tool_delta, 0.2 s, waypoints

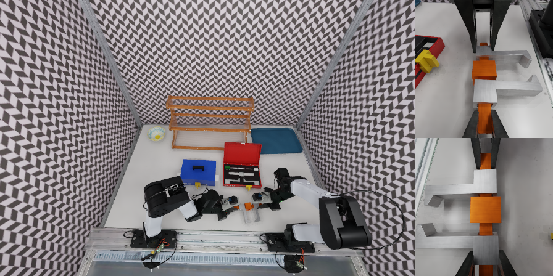R 246 870 290, -57 82 -7, -13 -1 99, 26. L 126 872 275, 89 44 11, 12 1 -99, 14. Camera 908, -1 77 64, 100 1 0

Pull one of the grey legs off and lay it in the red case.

R473497479501480507488 L473506492499491498487
